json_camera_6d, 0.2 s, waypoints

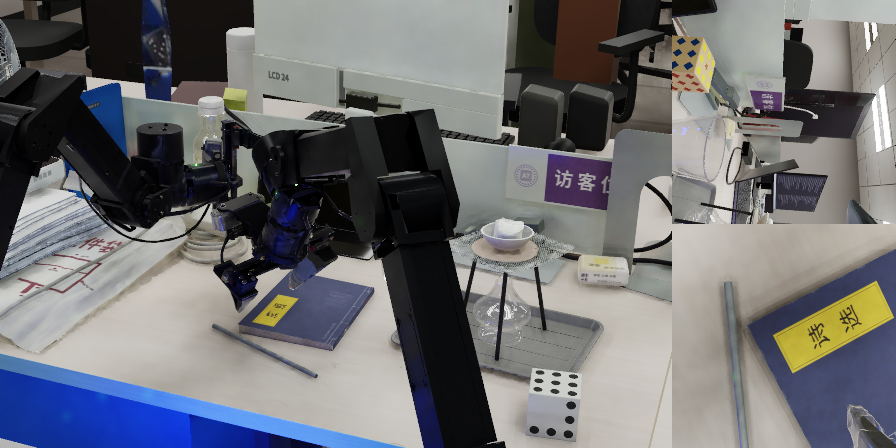R -87 90 1385, -25 69 67, 74 -31 60, 87. L -78 -71 1534, 91 -13 39, 0 -94 -33, 86. Camera 699, 0 -92 -39
{"right": {"position": [-0.087, 0.090, 1.385], "rotation": [-0.622, -0.650, 0.436, 0.741, -0.309, 0.596], "gripper": 0.087}, "left": {"position": [-0.078, -0.071, 1.534], "rotation": [-0.409, -0.302, 0.861, 0.004, -0.944, -0.329], "gripper": 0.086}}

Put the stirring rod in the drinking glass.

{"right": {"position": [-0.094, 0.102, 1.379], "rotation": [-0.658, -0.610, 0.441, 0.706, -0.296, 0.644], "gripper": 0.088}, "left": {"position": [-0.078, -0.071, 1.534], "rotation": [-0.409, -0.300, 0.862, 0.003, -0.945, -0.328], "gripper": 0.087}}
